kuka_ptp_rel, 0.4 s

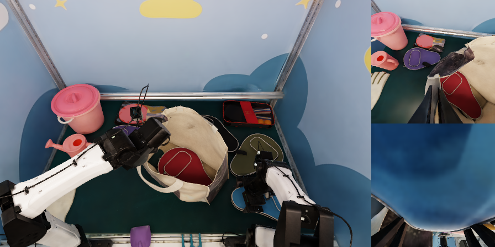R joints -10 73 37 -59 -16 72, 167 -289 52, -2 28 -96, -99 -12 -2, 93. L joints -53 89 91 -63 -41 -51, 301 87 287, 75 10 -65, 14 -99 1, 12. Camera -120 -51 879, 63 -2 -77, -2 -100 1

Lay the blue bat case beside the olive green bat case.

R: PTP_REL {A1 -0.24, A2 2.13, A3 -1.90, A4 3.55, A5 -0.32, A6 -0.39}
R: GRIP(59.9)
L: PTP_REL {A1 0.07, A2 -0.17, A3 -0.20, A4 0.25, A5 0.18, A6 0.12}
L: GRIP(8.4)
